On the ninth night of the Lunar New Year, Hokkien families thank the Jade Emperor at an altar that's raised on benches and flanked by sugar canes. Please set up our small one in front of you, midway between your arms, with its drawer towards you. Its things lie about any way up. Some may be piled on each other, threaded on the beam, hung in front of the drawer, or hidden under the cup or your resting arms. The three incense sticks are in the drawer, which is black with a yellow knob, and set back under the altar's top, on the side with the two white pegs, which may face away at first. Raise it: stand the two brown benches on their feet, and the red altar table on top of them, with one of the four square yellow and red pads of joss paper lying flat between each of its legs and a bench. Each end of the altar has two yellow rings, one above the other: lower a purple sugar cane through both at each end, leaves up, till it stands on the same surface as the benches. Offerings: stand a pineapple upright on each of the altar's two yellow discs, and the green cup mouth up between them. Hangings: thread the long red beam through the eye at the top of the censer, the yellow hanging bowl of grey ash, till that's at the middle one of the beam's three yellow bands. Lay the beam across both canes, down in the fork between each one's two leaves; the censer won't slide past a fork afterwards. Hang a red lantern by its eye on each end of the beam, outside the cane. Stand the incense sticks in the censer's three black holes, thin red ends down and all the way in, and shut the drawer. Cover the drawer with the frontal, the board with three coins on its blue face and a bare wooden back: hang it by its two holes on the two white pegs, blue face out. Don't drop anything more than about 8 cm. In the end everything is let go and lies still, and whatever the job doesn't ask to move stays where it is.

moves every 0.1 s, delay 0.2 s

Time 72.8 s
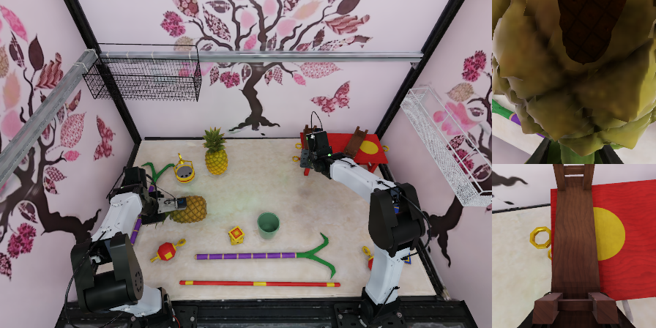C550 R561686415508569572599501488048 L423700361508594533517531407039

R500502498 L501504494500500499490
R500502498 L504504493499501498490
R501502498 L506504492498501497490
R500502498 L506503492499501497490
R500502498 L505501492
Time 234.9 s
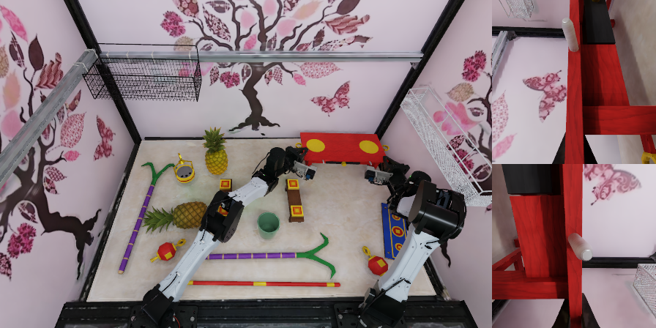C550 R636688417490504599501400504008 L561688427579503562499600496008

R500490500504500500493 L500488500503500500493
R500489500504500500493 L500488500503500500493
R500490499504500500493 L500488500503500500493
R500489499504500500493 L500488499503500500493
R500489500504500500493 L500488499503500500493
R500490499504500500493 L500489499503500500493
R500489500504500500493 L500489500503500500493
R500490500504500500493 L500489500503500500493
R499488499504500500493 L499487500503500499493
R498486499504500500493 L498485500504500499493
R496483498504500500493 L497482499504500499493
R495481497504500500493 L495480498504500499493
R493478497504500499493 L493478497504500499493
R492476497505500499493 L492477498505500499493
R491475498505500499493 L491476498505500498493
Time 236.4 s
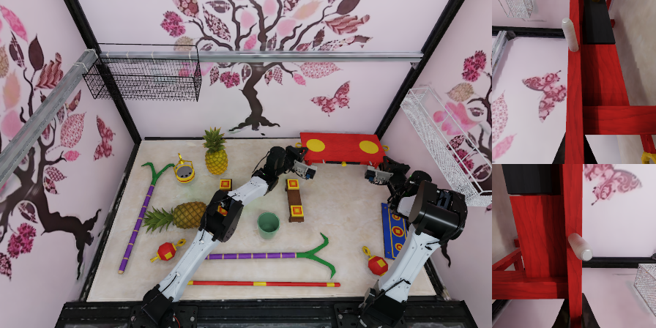C550 R636688416490505599502400506008 L561686426579505562498600495008

R491473498506500498493 L491475498506500498493
R492473499507500498493 L492475498507500498493
R493472500508500498493 L493474499508500498493
R495473500508500498493 L495476500508500497493
R496474500508500498493 L496477500508500497493
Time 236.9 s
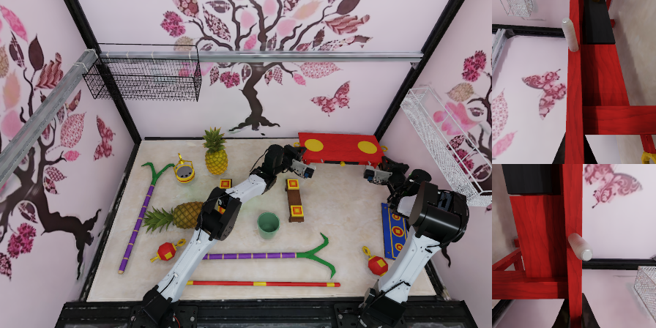C550 R633687415490508599503400508008 L559685425579507561497600492008

R497475500509500498493 L497478500508500497493
R497476501509500498493 L497478500509500497493
R497476501509500498493 L497478500509500497493
R497476501509500498493 L497478500509500497493
R497476501509500498493 L497478500509500497493
R497476501509500498493 L497478500509500497493
R498476500509500498493 L497478500508500497493
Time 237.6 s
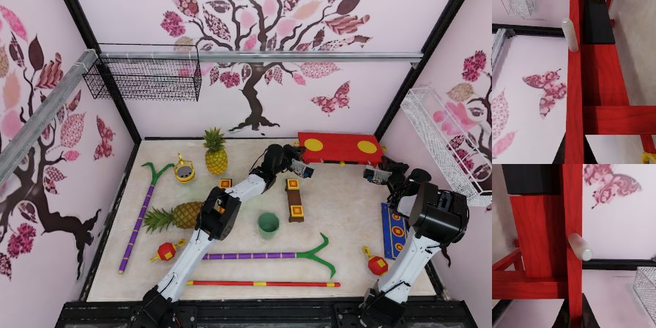C550 R633686415490508599502400508008 L558685425579507561497600492008

R499477500508500498493 L499479500508500498493
R499481500507500498493 L499482500507500498493
R500485500505500499493 L500487500505500498493
R500489500505500499493 L500490500504500499493
R500490500504500499493 L500490500504500499493
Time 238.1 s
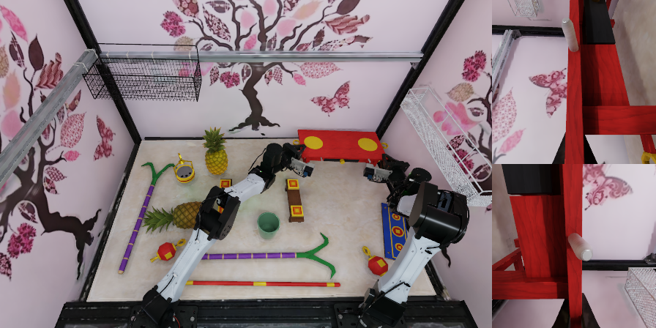C550 R632683416490504599501400504008 L557681425579504562498600496008

R500490500504500499493 L500490500504500499493
R500490500504500499493 L500491500504500499493
R500490500504500499493 L500491500504500499493
R500490500504500499493 L500490500504500499493
R500490500504500499493 L500491500504500499493
R500491500503500499493 L500492500503500499493
R500493500 L500493500
R500494500 L500494500
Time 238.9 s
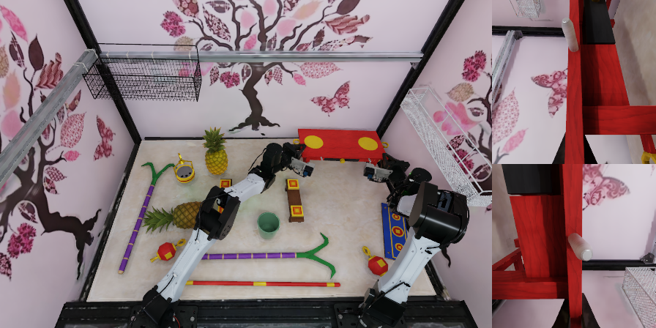C550 R632682416490503599501400503008 L557681425579503562498600497008

R500494500 L500494500
R500495500 L500495500
R500494500 L500494500
R500495500 L500495500
R500496500 L500496500
R500496500 L500496500
R500496500 L500496500
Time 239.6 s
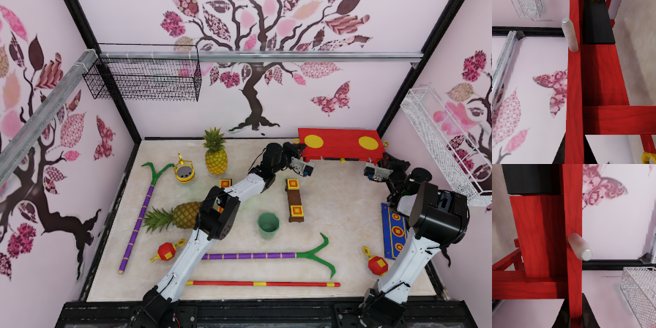C550 R632681416490502600501400502008 L557680425579503562499600498008

R500497500 L500496500
R500497500 L500496500
R500497500 L500497500
R500498500 L500497500
L500498500
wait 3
R498497500 L498496500
R496494499 L496494499
R489488497 L489488496
R484484495 L484484494
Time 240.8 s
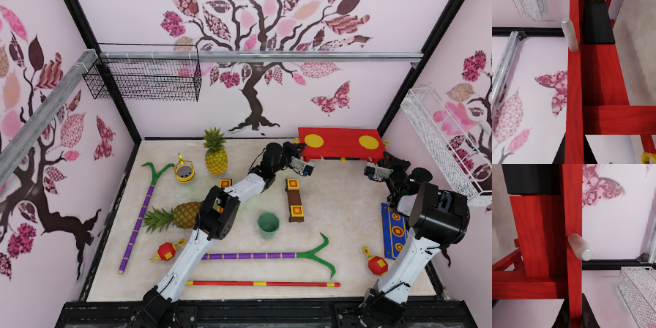C550 R632680415490501600501400501008 L557679425579501562499600499008

R478482495 L478482492
R476481495500499500493 L476482492
R474485494 L475485491499500500493
R474488493 L475489490
R474492492497499500493 L475493488497500499493
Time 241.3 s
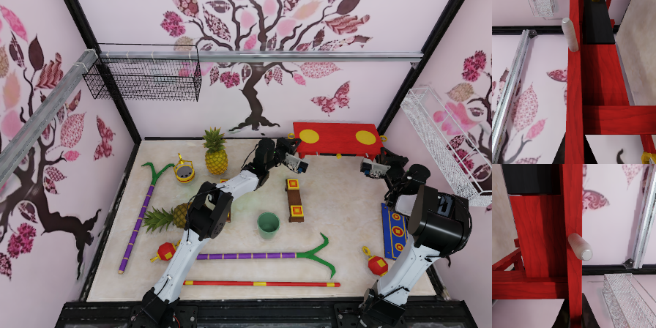C550 R623670413490498599501400498008 L548669422578500562499600502008

R474493491497499500493 L474494488497500499493
R474494489497499500493 L474496486497500499493
R474496487497500500493 L475498485497500499493
R474498486497499500493 L475500483497500500493
R474499485497500500493 L475501482497500500493
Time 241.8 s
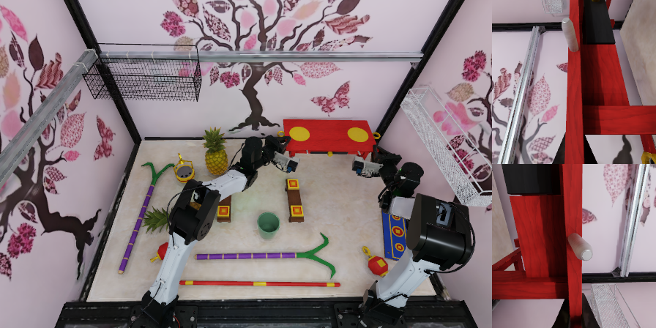C550 R612663408488498599501400498008 L537662417577499563499600502008

R475501484497499500493 L475503481496500500493
R475502483497500500493 L476504480497500499493
R476503482497500500493 L477505480497500499493
R476503482497500500493 L477506479497500499493
R476504482497500500493 L476507480497500499493
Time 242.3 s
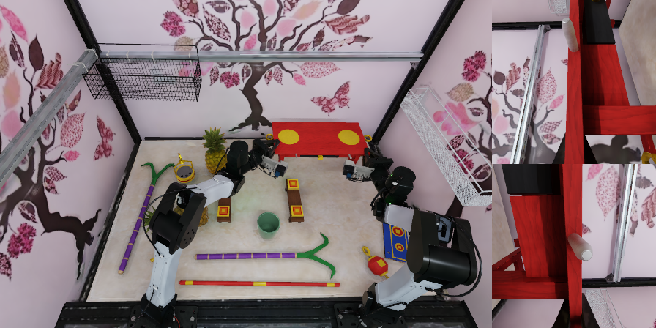C550 R600660401488498599501400498008 L525659408577500564499600502008

R476505482497499500493 L476507480497500499493
R475506483497500500493 L476508481497500500493
R475508483497500500493 L476509481497500500493
R474508483497500500493 L475510481497500500493
R474508484497500500493 L475511481497500499493
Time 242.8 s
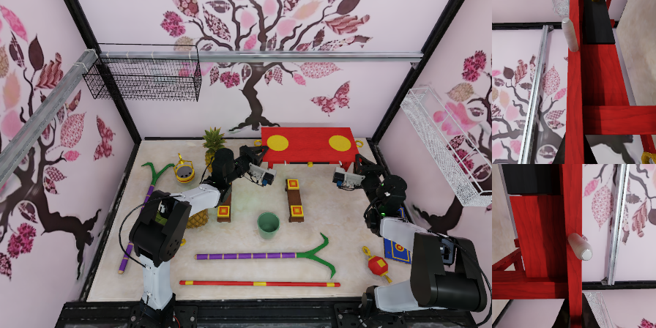C550 R591659393487498599501400498008 L516657400576500564499600502008

R475508484 L474511482497500499493
R474508485 L475511483
R474508485 L475511483
R474508485 L475510483
R474508485 L474510483
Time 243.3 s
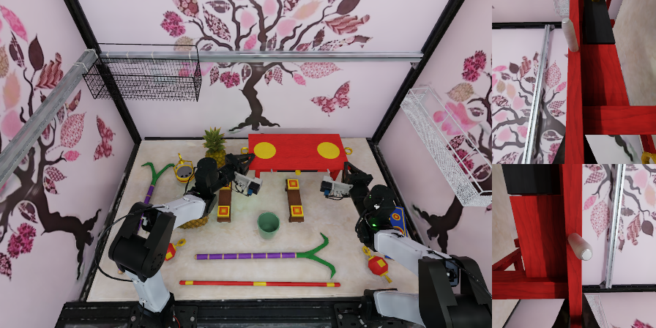C550 R579659385486499599501400499008 L504658391576500565499600501008

R474507486 L474510484
R474507486 L475510484
R474507486 L475509484
R474507486 L475509483
R474507486 L475509484
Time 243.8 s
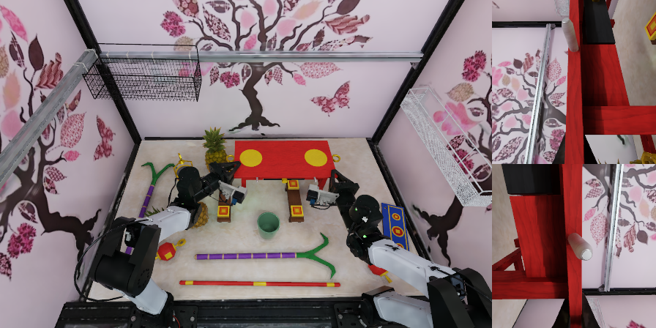C550 R566660376486499599500400499008 L491659383576500565499600501008

R483506492 L484508490
R485506493 L486507491
R486505494 L486507493498500500493
R484505493 L485507491
R489504496 L490506494
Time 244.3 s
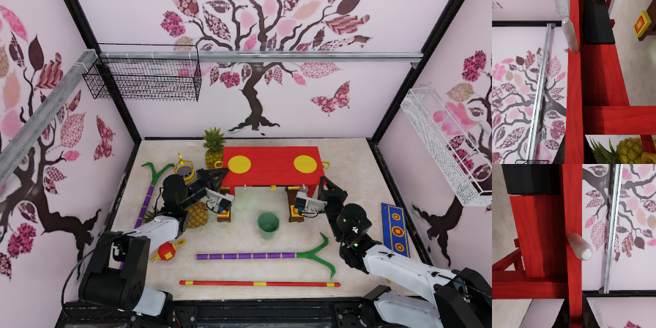C550 R557661371486500599500400500008 L482660377576500565499600500008

R491505498 L492506496
R491505498 L493506497
R491505498 L493507496
R491505499 L493507497
R493505500 L495507499
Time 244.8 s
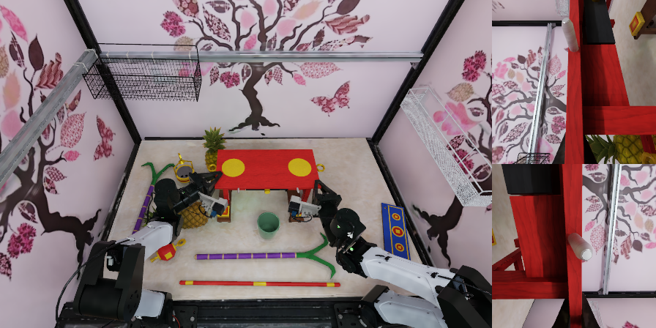C550 R553661368486500599500400500008 L478660374576500565499600500008

R492505500 L495507499
R492506500 L494507498
R492506501 L495507498
R494505503 L497507500
R496505504 L499506501
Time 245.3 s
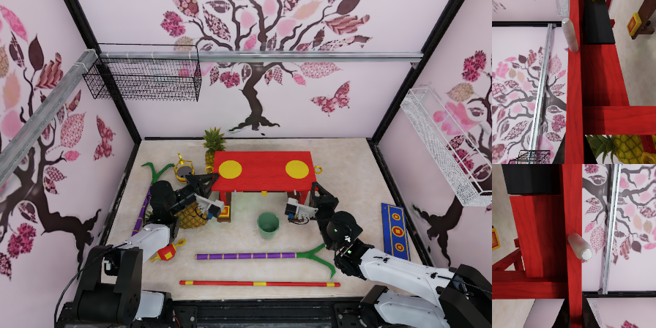C550 R551661366487500599500400500008 L476660373576500565499600500008

R497505505 L499506502
R497505505 L499506502
R497505505 L499506502
R497505505 L499506502
R497505505 L499506502
R498504504 L500506502
R499503503 L501506502
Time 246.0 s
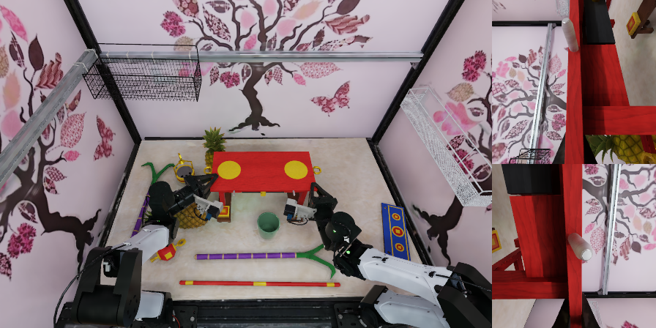C550 R550662366486500599501400500008 L475660373576501565499600501008

R500502502 L501505502
R500502502 L501505502
R500502502 L501505502
R500502502 L501505502
R500502502 L501505502
R500502502 L501505502
R500502502 L501504501
R500501501 L501503501
